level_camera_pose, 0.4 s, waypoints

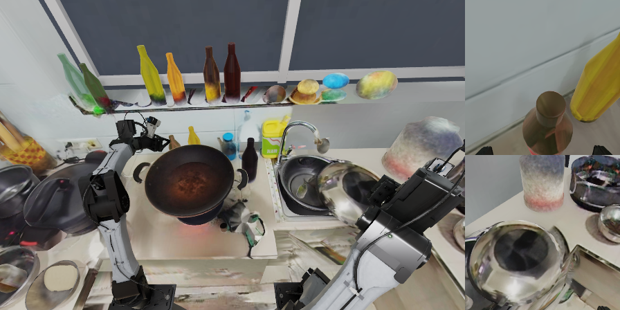R 403 413 252, 69 43 58, 64 -1 -77, 69. L -358 620 706, 44 51 74, 87 -2 -50, 68. Camera 812, -2 72 69, 100 3 0
R601603313569543558564499423069 L411655427544551574587498450068

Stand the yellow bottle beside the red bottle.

R601603313568543559565499424070 L416658433544552574587498450068
